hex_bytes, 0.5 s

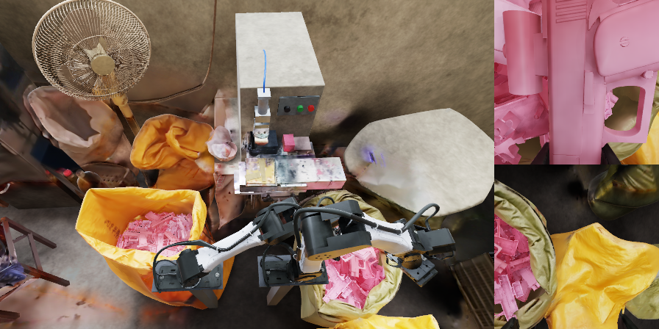R 506 843 172, 49 86 -17, 42 -40 -82, 69. L 361 1098 280, 55 72 -42, 31 -64 -70, 34. Camera 888, 1 84 55, 100 -1 0

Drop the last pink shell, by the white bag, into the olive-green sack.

8008008008008008003E67FC8018037F47F77FBFFF
